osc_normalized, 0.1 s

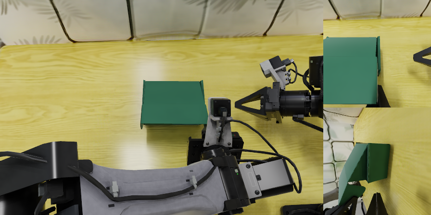R 261 -142 81, 25 86 -45, 3 -47 -88, 0. L 198 -51 101, 83 -4 -56, -5 -100 0, 1. Camera 5 65 635, 42 -3 -91, -5 -100 1

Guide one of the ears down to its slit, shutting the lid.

[0.000, 0.000, 0.000, 0.000, 0.000, 0.000, 1.00, 0.001, 0.002, -0.001, 0.000, 0.000, 0.000, 1.00]
